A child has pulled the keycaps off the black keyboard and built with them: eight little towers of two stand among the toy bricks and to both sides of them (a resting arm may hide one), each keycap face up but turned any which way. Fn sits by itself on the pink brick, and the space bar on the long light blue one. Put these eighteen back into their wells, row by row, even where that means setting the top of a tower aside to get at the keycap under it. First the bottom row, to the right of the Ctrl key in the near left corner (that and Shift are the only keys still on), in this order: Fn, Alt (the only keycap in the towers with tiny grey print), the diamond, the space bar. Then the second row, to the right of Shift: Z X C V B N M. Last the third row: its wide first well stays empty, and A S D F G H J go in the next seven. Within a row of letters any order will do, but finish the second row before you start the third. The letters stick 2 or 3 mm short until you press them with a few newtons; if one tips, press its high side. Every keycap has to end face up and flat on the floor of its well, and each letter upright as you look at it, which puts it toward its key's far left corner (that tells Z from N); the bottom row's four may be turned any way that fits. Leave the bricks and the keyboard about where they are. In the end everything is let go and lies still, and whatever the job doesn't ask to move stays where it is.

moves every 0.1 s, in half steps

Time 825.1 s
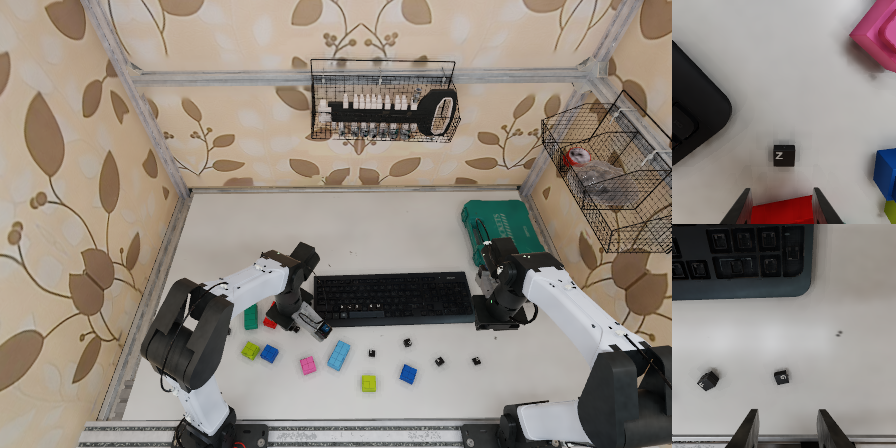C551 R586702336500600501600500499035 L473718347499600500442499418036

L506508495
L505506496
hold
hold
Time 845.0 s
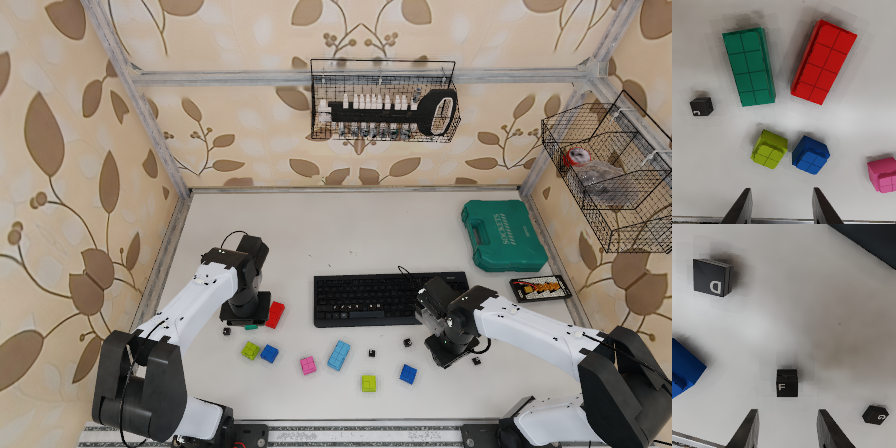C551 R562716324500600499588500548036 L451702339497600500600503501036

L486504475496504495500
L492504477496504495500
L497504480498504496500
L501504481498504496500
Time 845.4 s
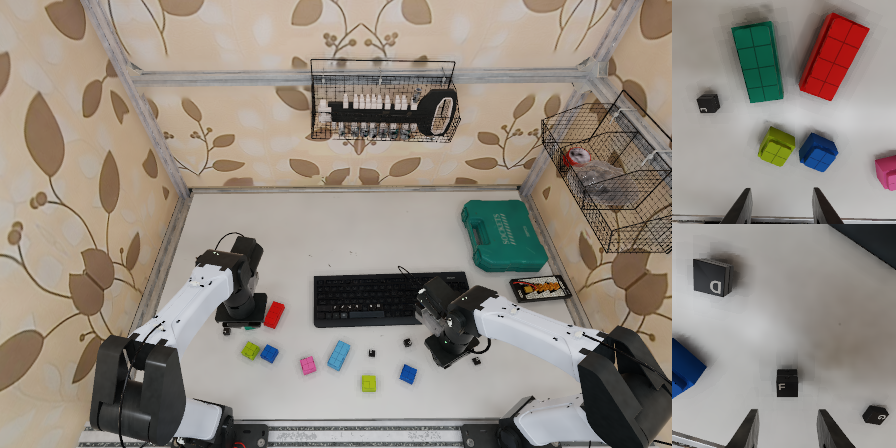C551 R562716324500600499588500548036 L449703338497600499600503501036

L503504482498504496500
L503502482
L503502485
L504502488
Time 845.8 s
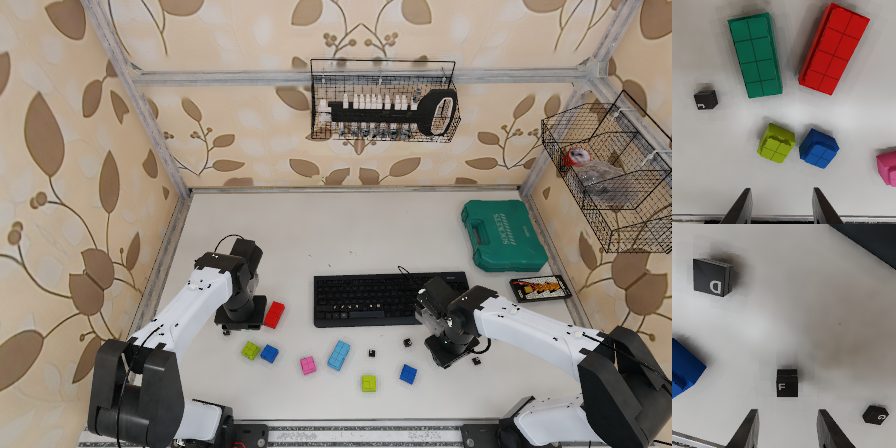C551 R562716324500600499588500548036 L449703337498600499600502499036

L503502492
L502502494
hold
hold
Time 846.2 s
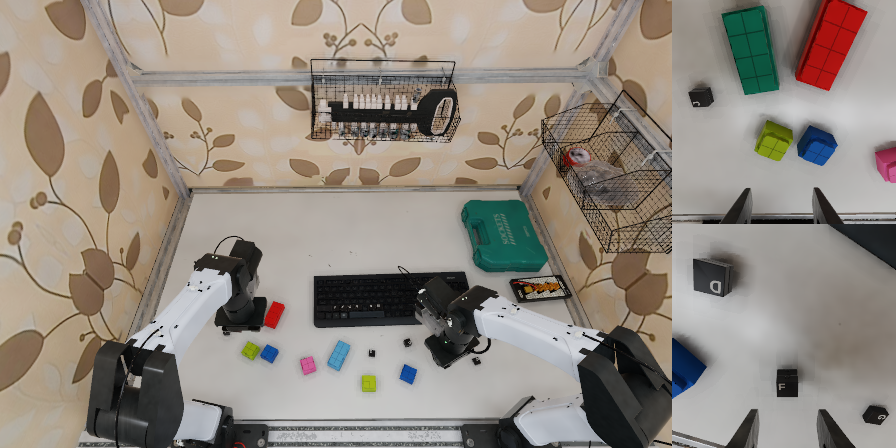C551 R562716324500600499588500548036 L450703336499600499600501499036

hold
R499508502
R499516502500498500500
R498520503
R497522505
R495520507
